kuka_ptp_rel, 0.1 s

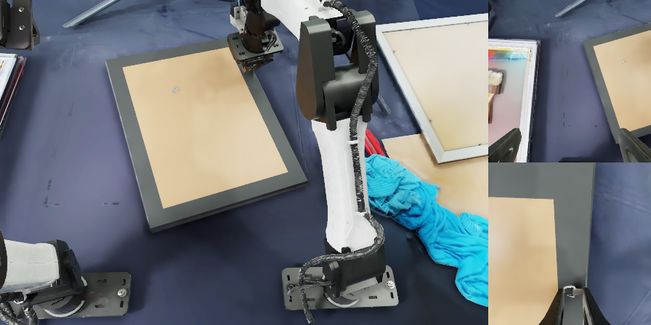R joints 16 138 118 -63 -1 -3, 479 -93 40, 13 5 -99, 33 -94 0, 19. L joints 13 77 98 -83 6 11, 277 276 319, 49 0 -87, 1 -100 0, 94. Camera -122 1 721, 46 -9 -88, -4 -100 8

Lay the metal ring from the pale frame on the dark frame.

R: PTP_REL {A1 -0.01, A2 0.04, A3 -0.04, A4 0.11, A5 0.00, A6 0.00}
R: GRIP(14.4)
